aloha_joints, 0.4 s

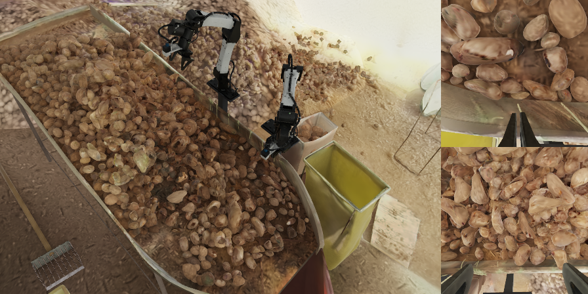R joints -13 76 98 -83 -6 -10, 275 -276 312, 48 -1 -87, -2 -100 0, 94. L joints 38 75 54 -60 8 34, 205 361 109, 22 -1 -98, 7 -100 2, 5. Camera 1114 997 1516, -42 -47 -78, -75 66 0
[0.666, 1.309, 0.950, -1.045, 0.143, 0.587, 0.05, -0.235, 1.335, 1.718, -1.457, -0.107, -0.182, 1.00]

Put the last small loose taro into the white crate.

[0.548, 1.330, 0.792, -0.767, 0.196, 0.610, 0.04, -0.235, 1.335, 1.718, -1.457, -0.107, -0.182, 1.00]
